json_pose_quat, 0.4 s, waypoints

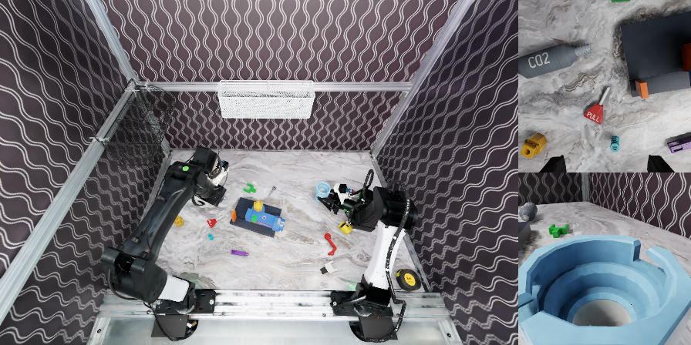R 427 -236 44, 50 86 -9, 87 -50 0, 43. L 307 215 227, 33 -8 -94, -44 -89 -8, 53. Camera -104 45 890, 62 1 -79, 1 -100 0
{"right": {"position": [0.427, -0.236, 0.044], "rotation": [0.339, -0.639, -0.368, -0.584], "gripper": 0.043}, "left": {"position": [0.307, 0.215, 0.227], "rotation": [0.001, -0.958, 0.231, -0.172], "gripper": 0.053}}

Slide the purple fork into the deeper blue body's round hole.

{"right": {"position": [0.413, -0.254, 0.085], "rotation": [0.326, -0.655, -0.377, -0.568], "gripper": 0.080}, "left": {"position": [0.308, 0.215, 0.227], "rotation": [0.001, -0.958, 0.230, -0.172], "gripper": 0.054}}
